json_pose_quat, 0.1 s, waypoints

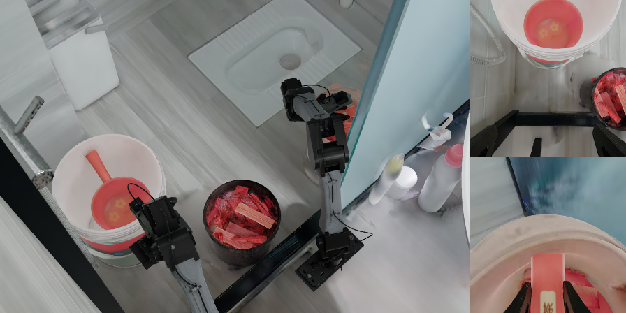R 283 -552 309, -45 -82 -36, -85 52 -11, 32. L 273 167 506, 48 1 -87, 1 -100 0, 92. Camera -224 349 1874, 35 -31 -89, -66 -75 0
{"right": {"position": [0.283, -0.552, 0.309], "rotation": [0.471, 0.378, -0.732, 0.315], "gripper": 0.032}, "left": {"position": [0.273, 0.167, 0.506], "rotation": [0.003, -0.968, -0.004, -0.250], "gripper": 0.092}}

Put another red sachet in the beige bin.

{"right": {"position": [0.273, -0.549, 0.277], "rotation": [0.471, 0.403, -0.737, 0.269], "gripper": 0.022}}
